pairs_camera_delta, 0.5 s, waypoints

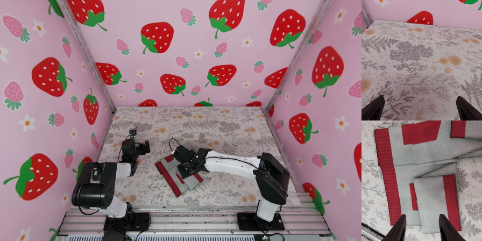R 22 256 838, -22 42 88, 88 -31 37, 42. L -239 125 950, 1 -38 93, 100 -8 -4, 94. Camera 896, -1 -64 -77

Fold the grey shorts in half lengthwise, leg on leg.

R: position x=-52 y=+71 z=-24 rotation rx=-6.8 ry=+4.6 rz=-11.7 grip=+1
